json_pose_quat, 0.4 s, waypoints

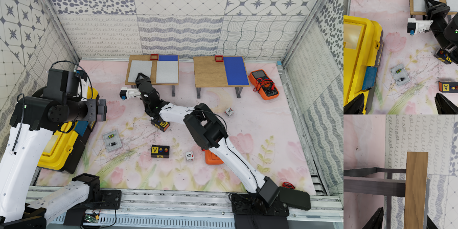R 537 178 91, 93 34 -14, 13 5 99, 44. L 235 287 281, 57 0 -82, 0 -100 0, 93. Camera -143 -3 863, 53 3 -85, 3 -100 -2
{"right": {"position": [0.537, 0.178, 0.091], "rotation": [0.376, 0.432, 0.619, 0.538], "gripper": 0.044}, "left": {"position": [0.235, 0.287, 0.281], "rotation": [0.002, 0.954, 0.001, 0.299], "gripper": 0.093}}

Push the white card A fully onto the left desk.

{"right": {"position": [0.533, 0.177, 0.103], "rotation": [0.370, 0.433, 0.630, 0.529], "gripper": 0.092}, "left": {"position": [0.235, 0.286, 0.281], "rotation": [0.002, 0.954, 0.002, 0.298]}}
